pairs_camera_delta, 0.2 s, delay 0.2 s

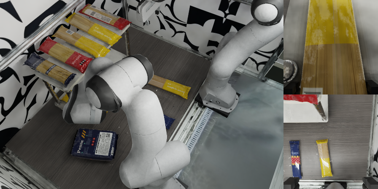R 52 -373 1131, 13 60 79, 53 -72 45, 77. L -273 76 1258, -26 36 89, 53 -72 45, 77. Camera 1177, -2 -53 -84

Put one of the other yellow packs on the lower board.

R: position x=+0 y=+0 z=+0 rotation rx=+0.1 ry=+0.0 rz=+0.0 grip=+1 | L: position x=+10 y=-14 z=-27 rotation rx=-0.1 ry=+0.1 rz=+0.1 grip=+1
